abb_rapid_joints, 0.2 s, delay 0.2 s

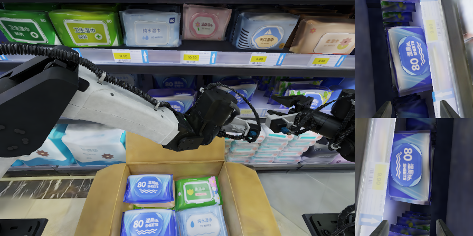R joints -2 98 10 73 -33 -96, 338 -322 88, 83 52 -21, 20 8 98, 50. L joints -68 139 94 24 -33 77, 320 -158 88, 79 -53 -30, -26 15 -95, 51. Camera -73 2 431, 72 -2 -70, -2 -100 1
T_ROB_R: MoveAbsJ [-2.4,97.8,10.3,73.1,-33.4,-96.1], vmax, fine, tool0;
T_ROB_R: g_MoveTo 49.9;
T_ROB_L: MoveAbsJ [-68.5,139.3,94.4,23.9,-32.9,77.4], vmax, fine, tool0;
T_ROB_L: g_MoveTo 50.6;

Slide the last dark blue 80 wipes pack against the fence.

T_ROB_R: MoveAbsJ [-3.4,97.1,9.4,73.9,-29.1,-96.4], vmax, fine, tool0;
T_ROB_R: g_MoveTo 49.6;
T_ROB_L: MoveAbsJ [-67.5,139.1,94.2,23.9,-40.4,76.8], vmax, fine, tool0;
T_ROB_L: g_MoveTo 49.9;
